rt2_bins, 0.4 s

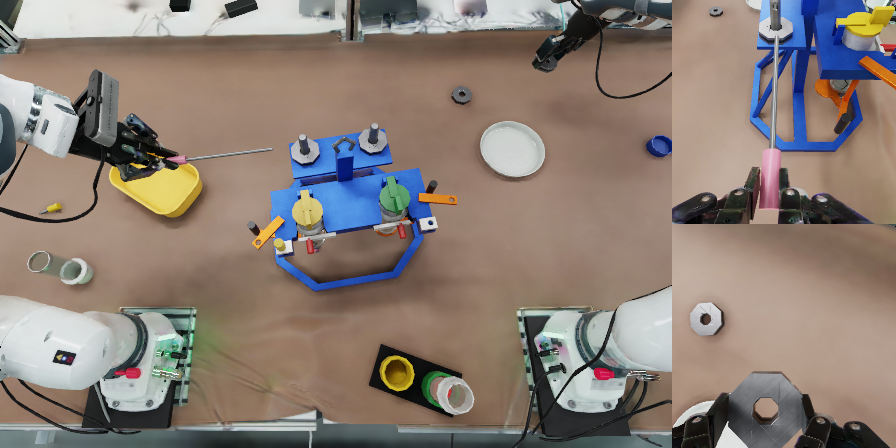R 705 -517 171, 8 18 -98, 39 -91 -14, 58. L 331 368 330, 10 -59 -80, -99 -16 0, 16. Camera -14 30 934, 33 2 -94, 0 -100 -2

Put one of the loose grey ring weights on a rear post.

0 128 187 162 133 125 141 200 128 128 127 128 128 128 254
